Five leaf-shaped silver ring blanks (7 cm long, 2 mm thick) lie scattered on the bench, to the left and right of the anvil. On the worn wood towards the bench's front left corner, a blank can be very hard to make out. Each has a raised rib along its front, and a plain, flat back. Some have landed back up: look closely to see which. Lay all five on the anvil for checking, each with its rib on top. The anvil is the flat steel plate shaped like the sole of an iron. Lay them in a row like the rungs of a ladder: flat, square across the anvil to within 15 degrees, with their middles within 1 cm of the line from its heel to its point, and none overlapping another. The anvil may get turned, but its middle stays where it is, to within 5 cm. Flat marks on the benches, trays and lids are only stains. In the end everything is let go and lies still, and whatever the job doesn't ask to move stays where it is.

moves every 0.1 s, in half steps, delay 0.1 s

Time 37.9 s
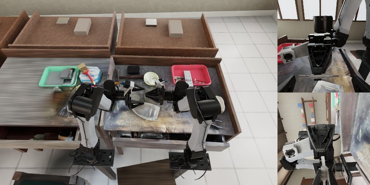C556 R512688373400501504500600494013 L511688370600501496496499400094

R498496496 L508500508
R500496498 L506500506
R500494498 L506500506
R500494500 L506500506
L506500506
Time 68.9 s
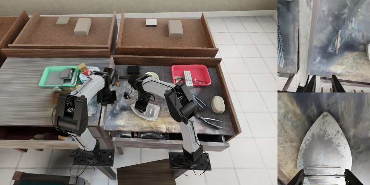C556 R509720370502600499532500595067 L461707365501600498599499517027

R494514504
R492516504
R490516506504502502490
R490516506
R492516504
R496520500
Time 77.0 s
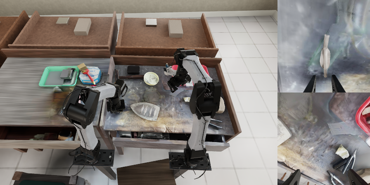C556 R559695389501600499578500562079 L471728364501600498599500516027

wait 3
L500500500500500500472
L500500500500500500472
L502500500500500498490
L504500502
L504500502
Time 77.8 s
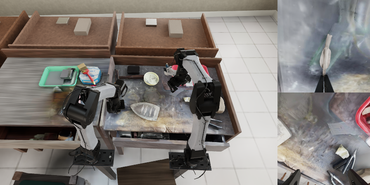C556 R559695389501600499578500562079 L470728364500600498599501516003

L506500502
L506500502
L504500502
hold
hold
L504500502
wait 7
L504494502
L504486500
L518470501500508500497
L530454501502514500497
L552444502502526502497
L564442499502536502497
L546454494500528504497
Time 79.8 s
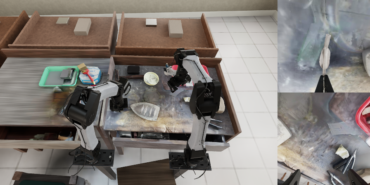C556 R559695389501600499578500562079 L477724365503600499600498507003

L546470490498530506497
L545484486496530508497
L544488490498530508497
L540492492500528508497
L530494495500524508497
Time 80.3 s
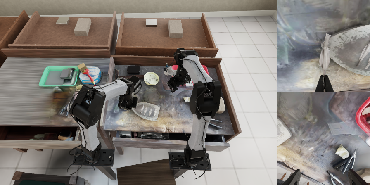C556 R559695389501600499578500562079 L490720365504600499599496486003

L526498497500520508497
L522498499500518508497
L516498499500514508497
L508494500502512506497
L506494500502510506497
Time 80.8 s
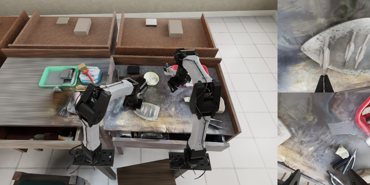C556 R559695389501600499578500562079 L496720364503600498597496475003

L508496500502510506497
L512498501502510506497
L512498501502510506497
L506496502502508506497
L502494504502504506497
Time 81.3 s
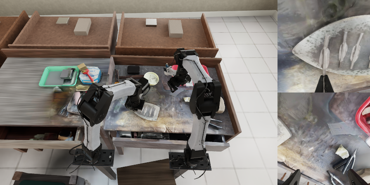C556 R559695389501600499578500562079 L499721364503600498595497470003

L498492504502502506497
L496492502502502506497
L494492502502502506497
L494492502502502506497
L496494500
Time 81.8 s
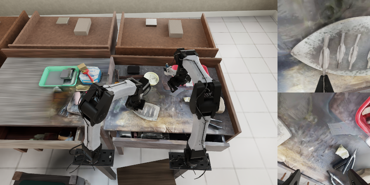C556 R559695389501600499578500562079 L499721364503600498595496469003

L494496500
L494498500
L494500502
L498500504
hold
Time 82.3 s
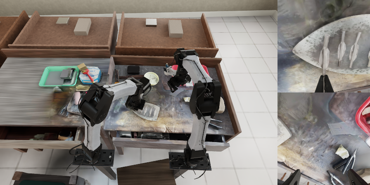C556 R559695389501600499578500562079 L499720364501600498595499468003

hold
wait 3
L502508498502494498497
L504514498502490498497
L504518498502488498497
L502524494502486500497
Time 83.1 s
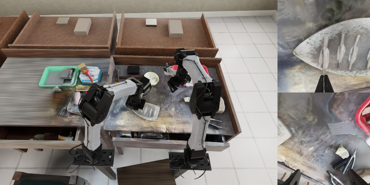C556 R559695389501600499578500562079 L500721365501600499595499469003

L498528492500486500497
L498526492500488500497
L496524494500490500497
L498522494500494500497
L496520494
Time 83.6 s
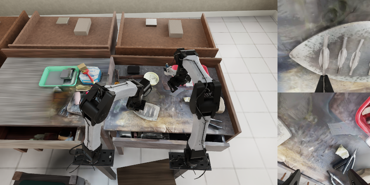C556 R559695389501600499578500562079 L500723365502600500596498473003

L496516492
L496514492
L496512492
L494512492
L494512492
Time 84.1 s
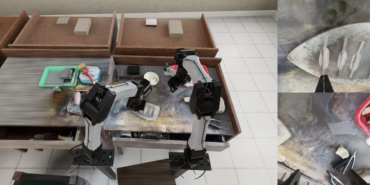C556 R559695389501600499578500562079 L500724365502600500596498474003

L494508492
L498504496
hold
hold
hold
